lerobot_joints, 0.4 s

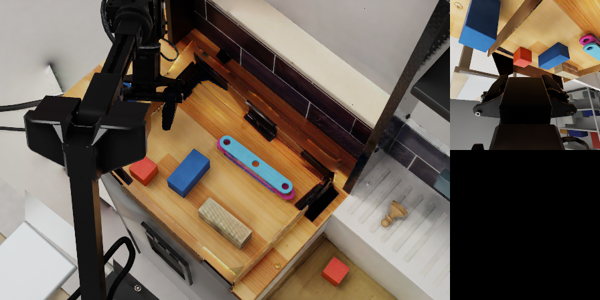R joints 34 36 -10 0 108 -1, 247 167 89, -56 -41 -72, 58 -82 1, 53. Camera 28 -152 857, 30 25 -92, 64 -77 0
{"j1.pos": 34.3, "j2.pos": 36.0, "j3.pos": -9.6, "j4.pos": 0.1, "j5.pos": 108.2, "j6.pos": -1.1, "grip.pos": 94}

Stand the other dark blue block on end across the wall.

{"j1.pos": 18.9, "j2.pos": 34.5, "j3.pos": -2.4, "j4.pos": 8.2, "j5.pos": 103.9, "j6.pos": 8.5, "grip.pos": 95}
